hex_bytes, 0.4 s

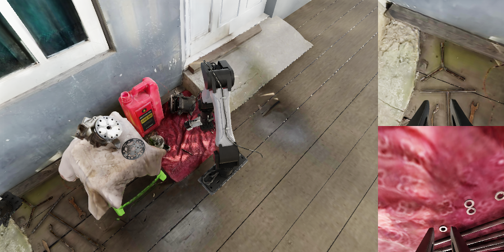R 80 994 585, 0 100 0, -20 0 98, 22. L -695 833 144, -43 88 22, 47 1 88, 29. Camera 1014, -1 85 52, 100 1 0

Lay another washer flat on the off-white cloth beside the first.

804803852800800800C16800800800800800800AC8
